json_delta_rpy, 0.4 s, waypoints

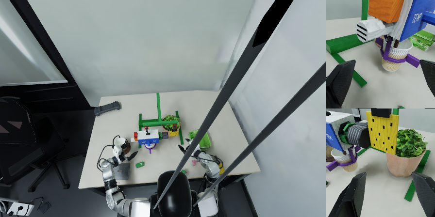R 323 -92 197, 78 56 -28, 57 -82 -4, 56. L 330 218 152, 64 -75 -14, -73 -66 19, 82. Camera -59 41 1023, 62 -3 -78, -6 -100 -1

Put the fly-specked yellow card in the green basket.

{"right": {"position": {"x": 0.0, "y": 35.1, "z": 44.7}, "rotation": {"roll": 1.8, "pitch": -10.3, "yaw": -23.6}, "grip": 0.67}}
